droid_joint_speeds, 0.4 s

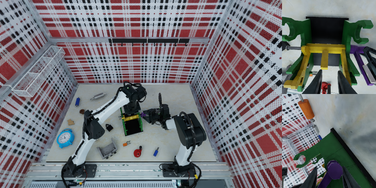R joints 14 102 36 34 -45 89, 353 -96 69, 42 83 -38, -51 -13 -85, 43. L joints -47 133 139 -93 -7 -64, 322 -12 146, 11 4 -99, 29 -96 0, 26. Camera -124 -71 879, 65 0 -76, 0 -100 0

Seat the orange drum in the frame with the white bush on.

[0.00, 0.00, 0.00, 0.00, 0.00, 0.00, 0.54, 0.00, 0.00, 0.00, 0.00, 0.00, 0.00, 0.73]
